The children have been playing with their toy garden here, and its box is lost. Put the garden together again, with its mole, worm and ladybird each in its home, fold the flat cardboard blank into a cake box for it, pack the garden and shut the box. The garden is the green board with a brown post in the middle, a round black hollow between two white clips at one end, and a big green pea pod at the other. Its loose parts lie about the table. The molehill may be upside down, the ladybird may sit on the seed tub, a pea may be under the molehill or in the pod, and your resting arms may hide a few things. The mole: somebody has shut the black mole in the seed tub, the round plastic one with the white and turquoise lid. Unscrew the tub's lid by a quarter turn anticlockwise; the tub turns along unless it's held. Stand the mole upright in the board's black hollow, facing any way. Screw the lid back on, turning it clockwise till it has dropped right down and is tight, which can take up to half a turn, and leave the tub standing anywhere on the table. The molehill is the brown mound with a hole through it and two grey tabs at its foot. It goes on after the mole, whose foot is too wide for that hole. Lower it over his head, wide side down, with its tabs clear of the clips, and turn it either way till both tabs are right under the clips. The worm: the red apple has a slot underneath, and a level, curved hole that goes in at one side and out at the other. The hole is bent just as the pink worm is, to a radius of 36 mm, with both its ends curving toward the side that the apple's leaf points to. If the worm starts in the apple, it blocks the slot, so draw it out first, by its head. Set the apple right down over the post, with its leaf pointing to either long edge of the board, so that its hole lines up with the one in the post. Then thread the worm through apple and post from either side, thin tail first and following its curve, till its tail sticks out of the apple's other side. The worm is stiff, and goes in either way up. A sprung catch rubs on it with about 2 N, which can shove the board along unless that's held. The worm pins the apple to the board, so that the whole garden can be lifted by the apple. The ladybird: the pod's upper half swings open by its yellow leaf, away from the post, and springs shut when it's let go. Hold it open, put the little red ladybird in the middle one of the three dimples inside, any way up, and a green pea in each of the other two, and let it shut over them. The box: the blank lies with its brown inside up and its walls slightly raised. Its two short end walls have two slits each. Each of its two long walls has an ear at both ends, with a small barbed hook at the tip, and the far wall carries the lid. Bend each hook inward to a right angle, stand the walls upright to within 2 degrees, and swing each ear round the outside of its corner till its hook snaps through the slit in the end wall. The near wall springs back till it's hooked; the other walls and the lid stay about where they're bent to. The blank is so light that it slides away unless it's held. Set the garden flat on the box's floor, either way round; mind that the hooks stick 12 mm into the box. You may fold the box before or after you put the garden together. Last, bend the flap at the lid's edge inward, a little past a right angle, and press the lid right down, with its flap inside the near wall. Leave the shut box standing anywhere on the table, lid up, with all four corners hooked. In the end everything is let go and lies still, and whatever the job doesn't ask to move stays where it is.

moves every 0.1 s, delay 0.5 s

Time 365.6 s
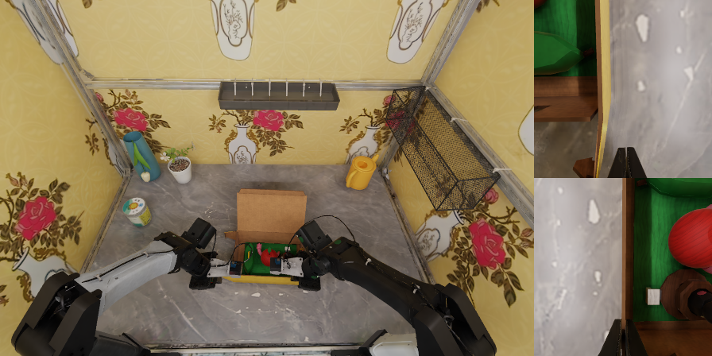C549 R523697321461592506504496600003 L467701319537593498493500400000

R500500500499500500498
R500500499497499500498
R500500500496499500498
R500500501495500500498
R500500501495500500498
R501500501496500500498
R501500501497500500498
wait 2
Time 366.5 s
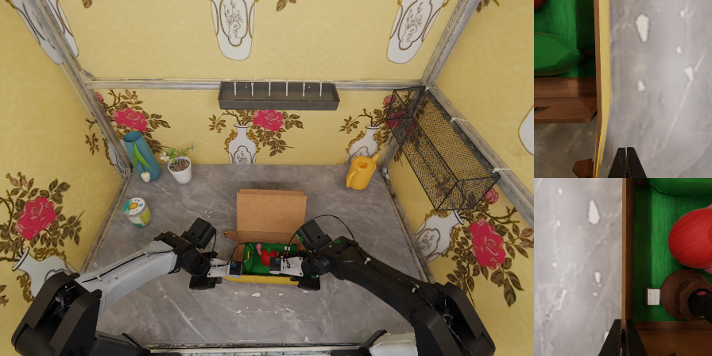C549 R522697321461592504504497600003 L467701319537593498493500400000

hold
L500499503
L499497505499499500500
L500496510
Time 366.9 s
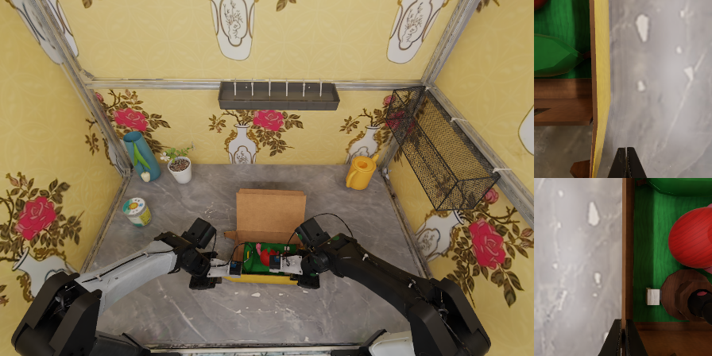C549 R522697322461592503504499600003 L467701319537593498493501400000

L502493514501499500500
L504492517
L505492515
L505494513
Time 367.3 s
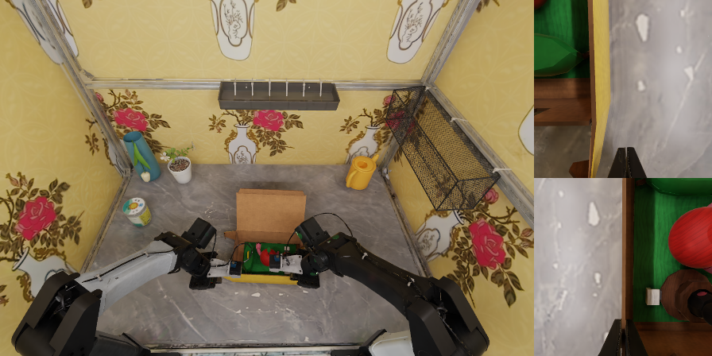C549 R522697322461592502504500600003 L467701319536593497493500400000

L505494513
L506494515
L508493516502500498500
L509493516503499498500
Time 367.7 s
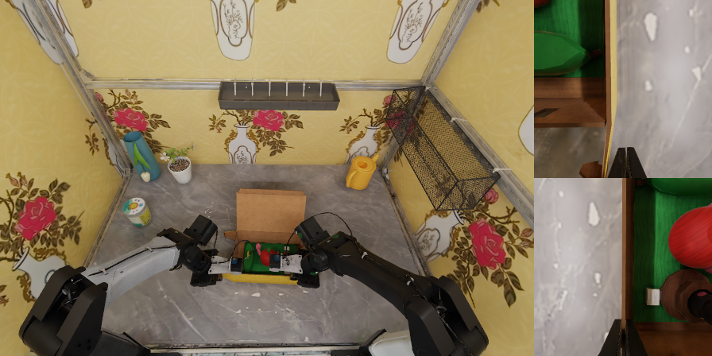C549 R522697322461592501504500600002 L468701322536593497494499400000

L509493517503499498500
L511493517503499498500
L513493518503499498500
L515493517504499498500
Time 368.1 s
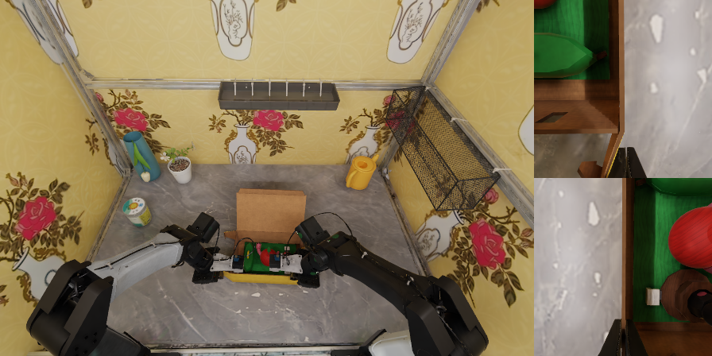C549 R523697322461592501504500600003 L468701323535594496494497400000

L516492517504499497500
L515492515504499497500
L516492515504499497500
L517492514504499497500
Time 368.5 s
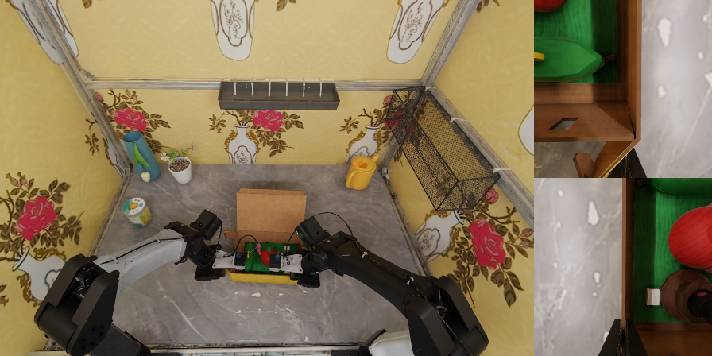C549 R523697322461592502504500600003 L470701326535594495494497400000

L516492513504499497500
L516492513504500497500
L516492512504500496500
L515492512504500496500
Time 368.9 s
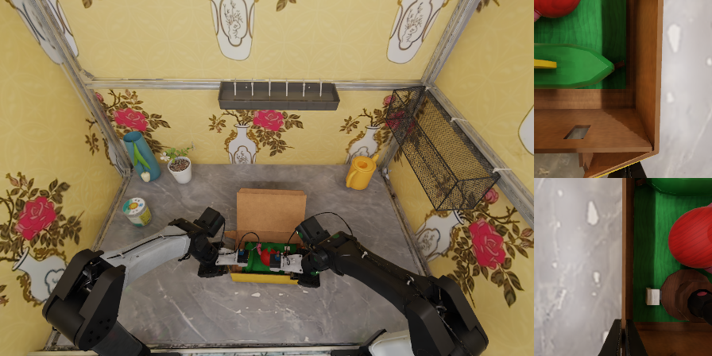C549 R523697322461592502504500600003 L471702327534594495495496400000

L515491511504500496500
L515491511504500496500
L515491510504501496500
L515491510505501495500
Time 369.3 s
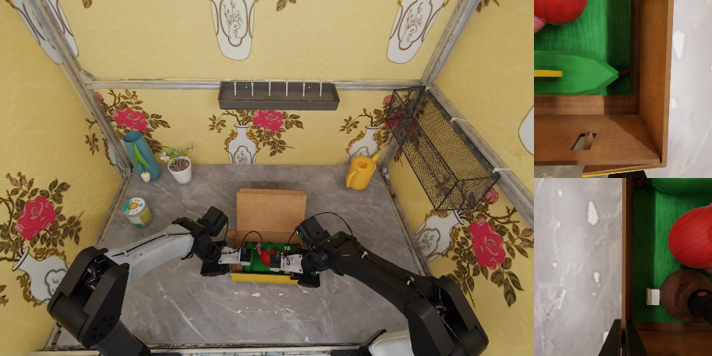C549 R523697322461592502504500600003 L473702328534594495495496400000

L515491510505501495500
L515491510504501495500
L514491510504501495500
L513491510504501494500
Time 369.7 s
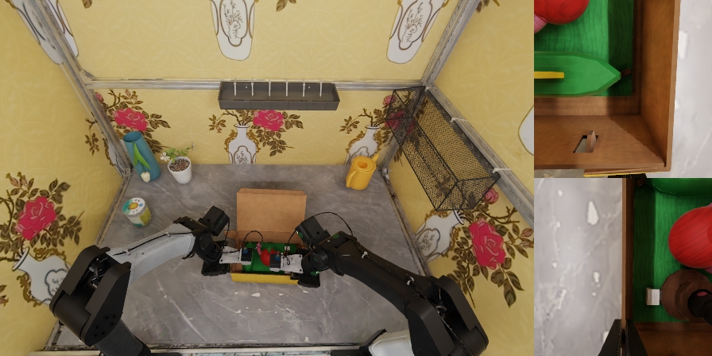C549 R523697322461592502504500600003 L473702328533594495496496400000

L511492507504501494500
L510493506503501495500
L510493506503501495500
L510493505503501495500
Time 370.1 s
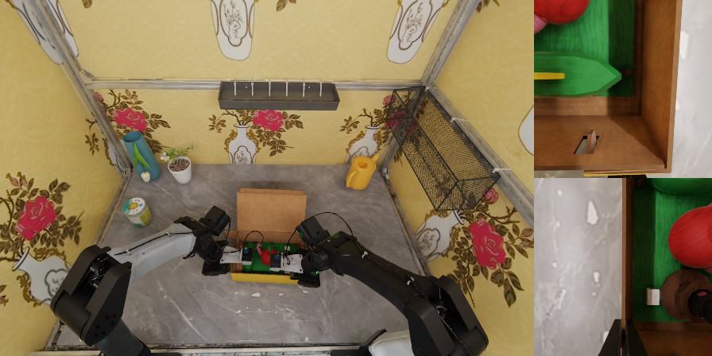C549 R523697323461592502505500600003 L473702329532595496496497400000

L508494504502501496500
R498500498 L504496501501500497500
R498500498 L504496501501500497500
R499500499 L504496501501500497500
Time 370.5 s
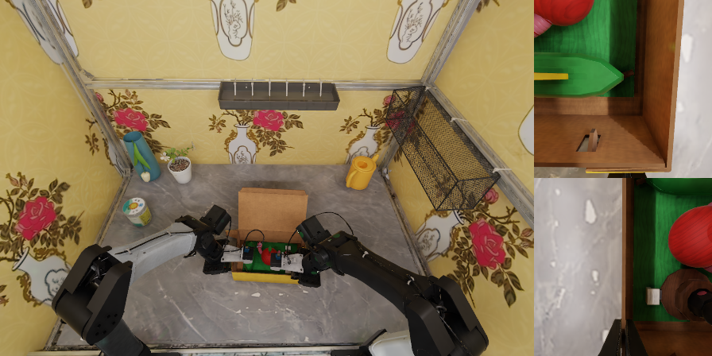C549 R523697323461592502506500600003 L474701330533594497496498400000

R499500499 L504497501
R499500499 L504497501
L504497501
R498500499 L504497501
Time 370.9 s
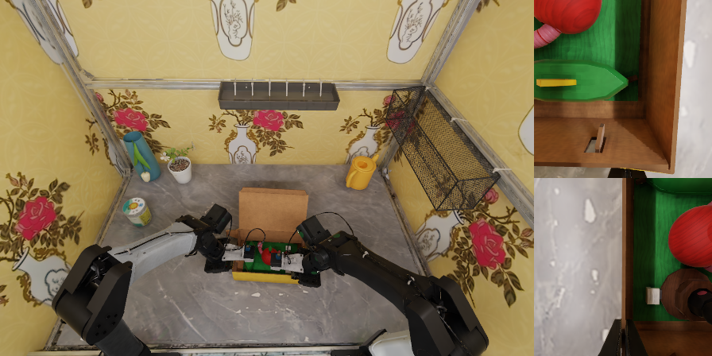C549 R523697323462592502506500600003 L475701331534594498495499400000

R498500499 L504497501
R499500499 L504497501
R499500499 L504497501
R499500499 L493492497499502498500
R499500499 L483487493498504499500
R498500499 L478480506501504498500
R499500499 L472477516504502500500
L472485512502500503500
L468494512501499506500
L465502513500499509500
L465505513500499510500
L465510518500498511500
L465517520499498511500
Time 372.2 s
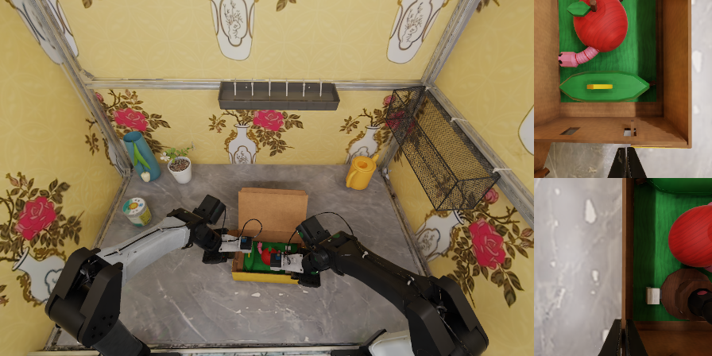C549 R523697322462592502505500600003 L475691340544589507492512401000

L464521518497497512500
L463523521498496511500
L463523523499496511500
L464525519498496511500
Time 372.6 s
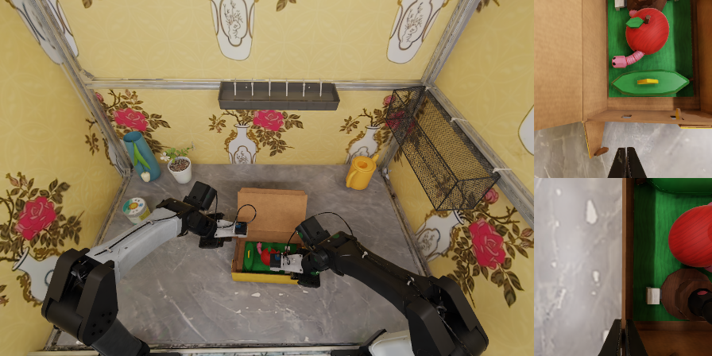C549 R523697322462592502505500600002 L473684349547586517492524403000

L470530517497495511500
L476534513496495511500
L477534505494495511500
L480537497492494511500
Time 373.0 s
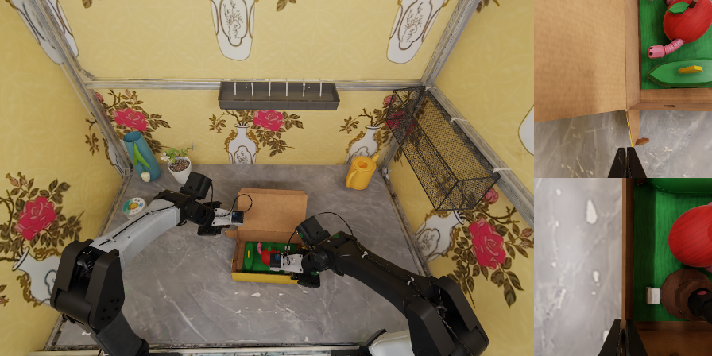C549 R523697322462592502505500600003 L470683361548584525493532406000

L482538491491494511500
L480536489490494512500
L481540485488494512500
L481542482487493513500
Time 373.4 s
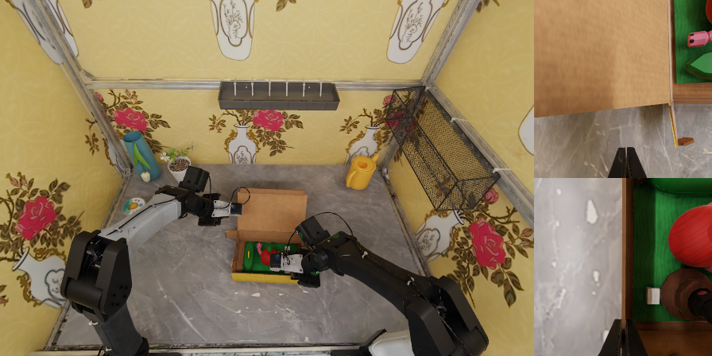C549 R523697322462592502505500600003 L470685370548582531493539408000

L481542482487493513500
L479542482487493513500
L477543481487493513500
L475543481487492514500
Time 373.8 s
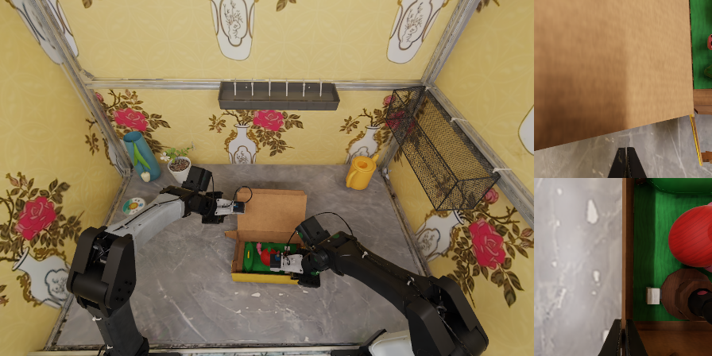C549 R523697322462592502504500600002 L472686373549580533493542409000

L474543480487492514500
L473543480486493514500
L472543480486493514500
L471542480486493514500
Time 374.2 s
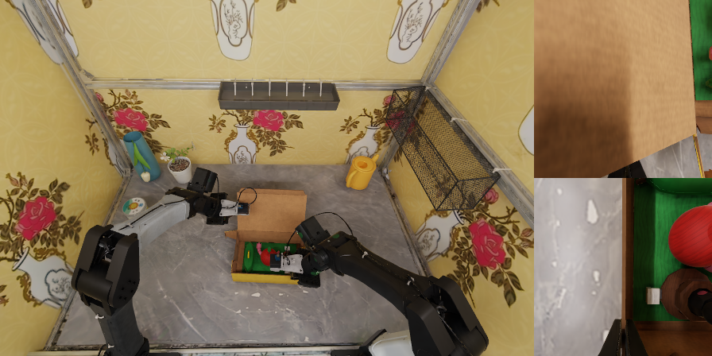C549 R523697322462592502504500600002 L476687373550580533493542410000

L471540480486493514500
L470540480486493514500
L469540480486493514500
L469539481486493514500
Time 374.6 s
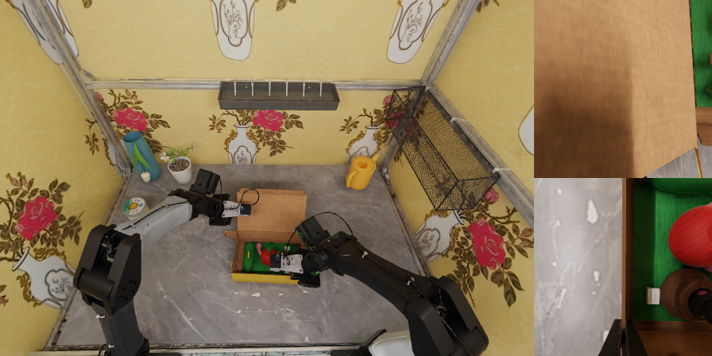C549 R523697322462592502504500600002 L477688372550580533493542410000

L469539481487493514500
L471535481487493513500
L476526484490495511500
L483514489493496508500
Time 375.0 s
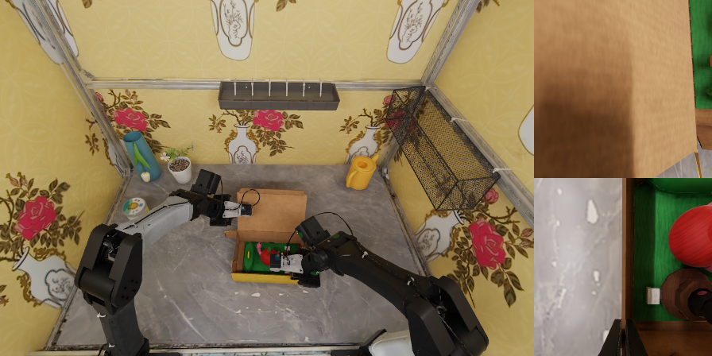C549 R523697322462592502504500600002 L478689372550580533493542409000

L488506494496498505500
L493503496497499503500
L497501497
hold
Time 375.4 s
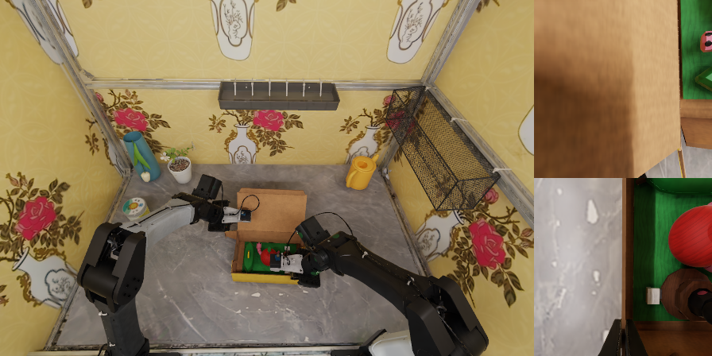C549 R523697322462592502504500600002 L474697368543586528493534406000

L502498501
L502498502
L502497502
L502497502
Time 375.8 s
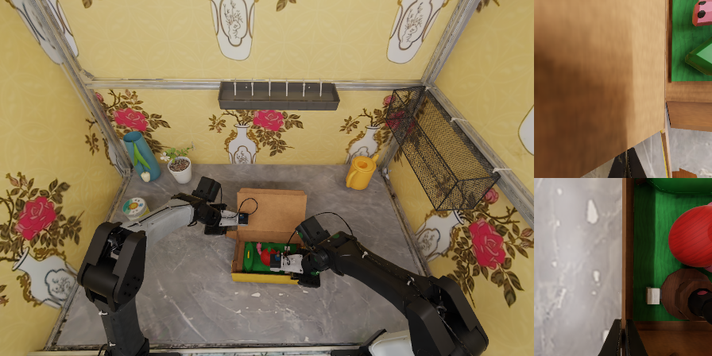C549 R523697322462592502504500600002 L470699367538589525494529405000

L502498502
L502498502
L502498502
L502498502
L502497499501500498500
L502497495501499497500
L500499487497499498500
L498501477493499498500
L499498477491499499500
L501496477490499499500
L502494480489499499500
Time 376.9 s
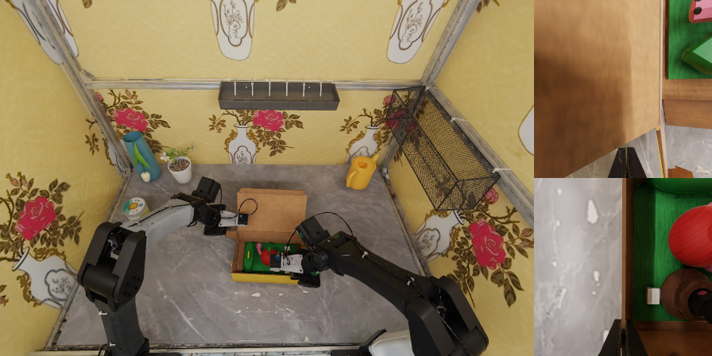C549 R523697322462592502504500600002 L470699367538589525494529405000

L504493480488499499500
L505494483490499498500
L506498484491499499500
L507500486493499499500
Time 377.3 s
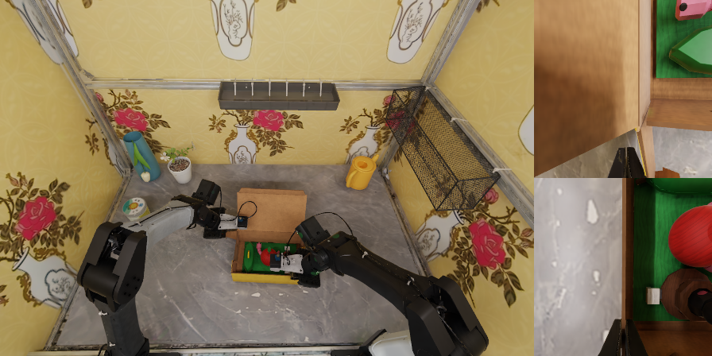C549 R523697322462592502504500600002 L469701363537591520494524403000

L509501486494499499500
L511502484495500499500
L513502483495500499500
L514502481495500499500
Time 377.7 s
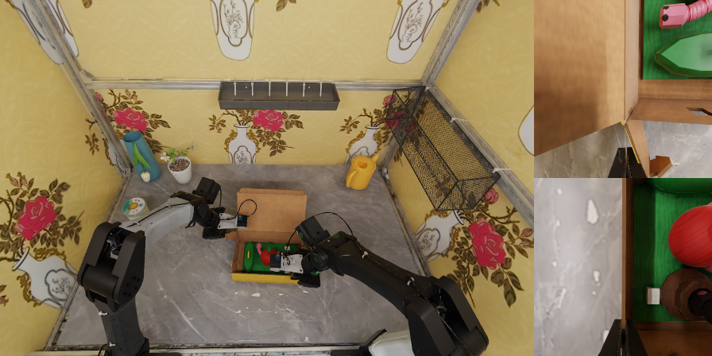C549 R523697322462592502504500600002 L470699361537592515496518402000

L514502481496500499500
L512502482496500499500
L511502483497500499500
L511501484497501499500
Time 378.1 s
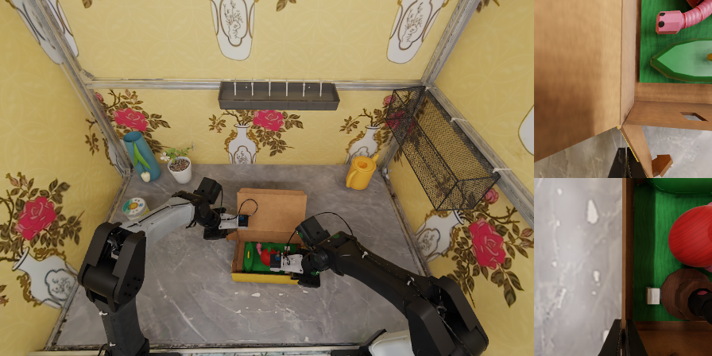C549 R523697322462592502504500600002 L471699360537592514497516401000

L510501484
L510500485
L511500485
L512500485
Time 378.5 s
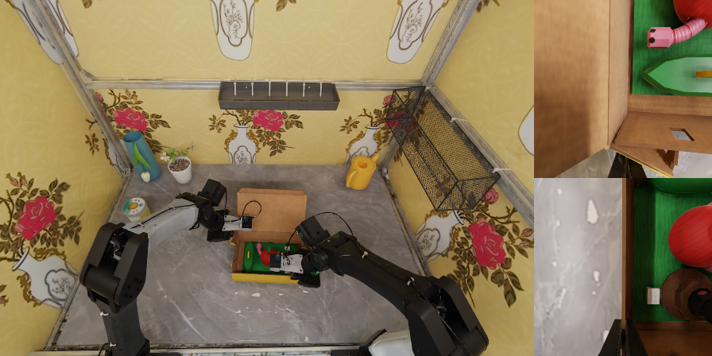C549 R523697322462592502504500600002 L474699358538592512497514401000

L512500485498502499500
L512499484498503498500
L512499485498503498500
L512499485498503498500
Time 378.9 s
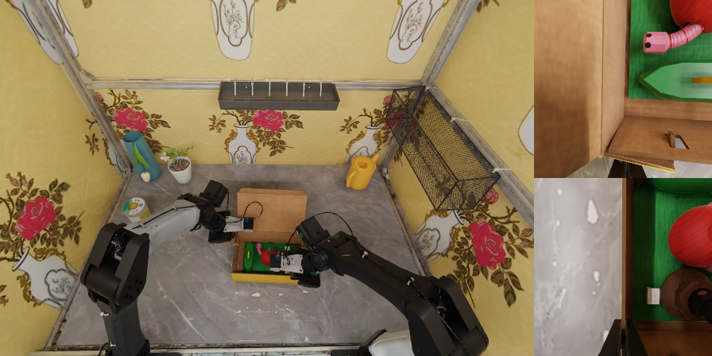C549 R523697322462592502504500600002 L474700357537592512498514401000

L512499485498503498500
L512499485498503498500
L511498486498503497500
L510497488498502497500
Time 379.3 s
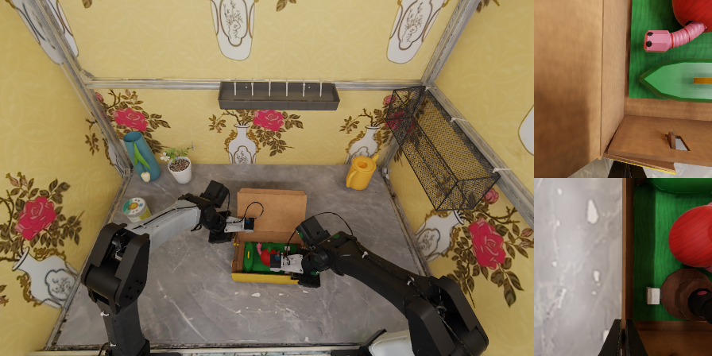C549 R523697322462592502504500600002 L474700357536592513498514401000

L509496491498502497500
R498500502 L508496494498502497500
R498500502 L504496497499501497500
R498500503 L504496500499501497500
R498500503 L504496500500501497500
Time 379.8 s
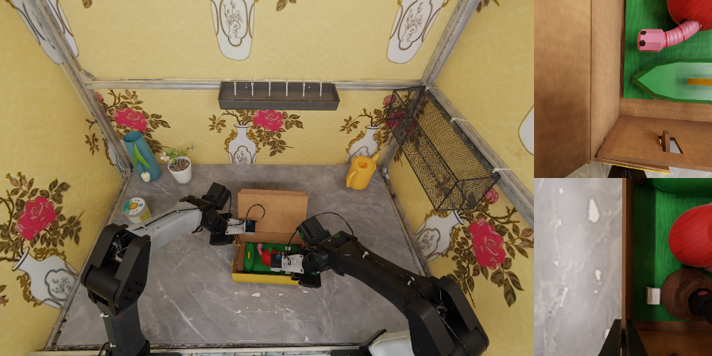C549 R524697322461592501505502600003 L475701355535593512497514401000

R498500503 L504496501500501497500
R498500503 L504496501
R498500503 L504496501
R498500503 L504496501
